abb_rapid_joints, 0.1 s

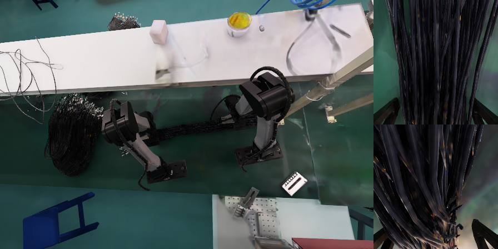R joints 13 117 27 3 11 -72, 216 -216 36, 10 -18 -98, 99 -8 11, 93. L joints 11 123 35 0 -17 -83, 225 324 29, -2 29 -96, 100 7 0, 92. Camera 4 12 942, 27 8 -96, -19 -97 -14
T_ROB_R: MoveAbsJ [13.0,116.7,27.2,2.9,11.4,-72.4], vmax, fine, tool0;
T_ROB_R: g_MoveTo 92.8;
T_ROB_L: MoveAbsJ [10.8,122.5,34.6,-0.3,-17.2,-82.8], vmax, fine, tool0;
T_ROB_L: g_MoveTo 92.4;

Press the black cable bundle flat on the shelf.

T_ROB_R: MoveAbsJ [13.0,120.6,27.0,5.5,11.4,-73.4], vmax, fine, tool0;
T_ROB_R: g_MoveTo 93.2;
T_ROB_L: MoveAbsJ [11.7,125.3,35.2,2.7,-17.0,-81.0], vmax, fine, tool0;
T_ROB_L: g_MoveTo 93.2;
